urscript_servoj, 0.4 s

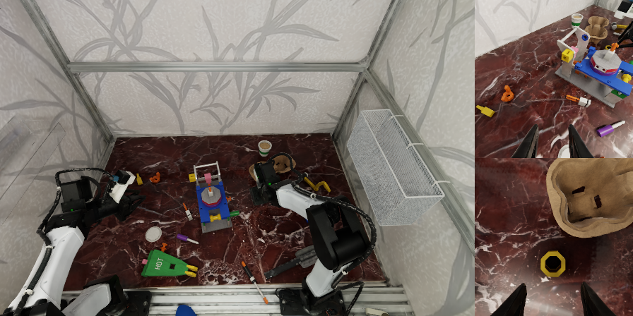R joints 22 97 54 -18 4 5, 369 -169 60, 48 12 -87, 26 -96 1, 57. L joints 15 57 40 -30 44 36, 285 251 197, 65 -56 -52, -65 -76 0, 31. Camera -121 -72 892, 63 0 -78, -1 -100 0
servoj([0.3842, 1.6889, 0.9480, -0.3158, 0.0677, 0.0947]) # right
rq_move(99) # right
servoj([0.2595, 1.0012, 0.7063, -0.5151, 0.7736, 0.6278]) # left
rq_move(171) # left

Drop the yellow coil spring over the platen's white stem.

rq_move(100) # right
servoj([0.2653, 0.9878, 0.7028, -0.5023, 0.7888, 0.6213]) # left
rq_move(169) # left
